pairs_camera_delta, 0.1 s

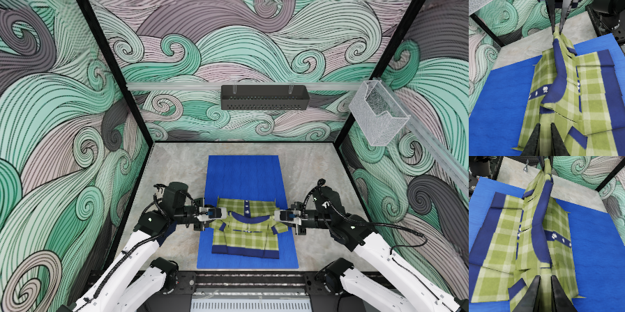R 150 216 711, -81 14 57, 6 -95 32, 11. L -46 199 706, 84 12 53, 5 96 -29, 11. Camera 899, 0 -65 -76

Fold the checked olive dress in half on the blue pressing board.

R: position x=-12 y=+2 z=-21 rotation rx=+10.6 ry=-6.8 rz=+2.6 grip=-11 | L: position x=+6 y=+15 z=-17 rotation rx=+9.1 ry=+4.8 rz=-1.5 grip=-11
